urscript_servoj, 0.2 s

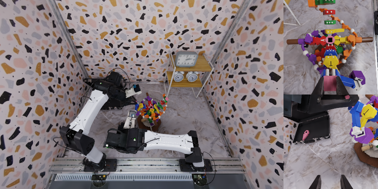R joints 86 117 121 -70 55 85, 166 134 264, 83 15 -54, -2 -95 -30, 27. L joints -20 92 100 -72 37 51, 294 91 295, 12 -70 -70, -99 -17 -1, 19. Camera -129 62 879, 64 -2 -77, 0 -100 2
servoj([1.4957, 2.0493, 2.1054, -1.2272, 0.9516, 1.4781]) # right
rq_move(182) # right
servoj([-0.3521, 1.6026, 1.7482, -1.2575, 0.6541, 0.8986]) # left
rq_move(203) # left

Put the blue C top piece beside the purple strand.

rq_move(180) # right
servoj([-0.3552, 1.6033, 1.7354, -1.2457, 0.6446, 0.8950]) # left
rq_move(255) # left
